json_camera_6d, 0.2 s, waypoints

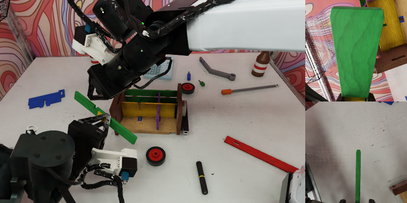R -125 -18 445, -66 40 63, 49 -40 77, 21. L -110 46 455, 32 -51 80, -34 73 60, 23. Camera 495, -3 -74 -68
{"right": {"position": [-0.125, -0.018, 0.445], "rotation": [-0.563, -0.824, -0.064, 0.493, -0.397, 0.775], "gripper": 0.021}, "left": {"position": [-0.110, 0.046, 0.455], "rotation": [0.884, 0.464, -0.059, -0.341, 0.726, 0.597], "gripper": 0.023}}

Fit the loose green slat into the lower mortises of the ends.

{"right": {"position": [-0.137, -0.013, 0.457], "rotation": [-0.548, -0.833, -0.069, 0.502, -0.394, 0.770], "gripper": 0.022}, "left": {"position": [-0.110, 0.047, 0.457], "rotation": [0.881, 0.469, -0.058, -0.347, 0.725, 0.595], "gripper": 0.000}}
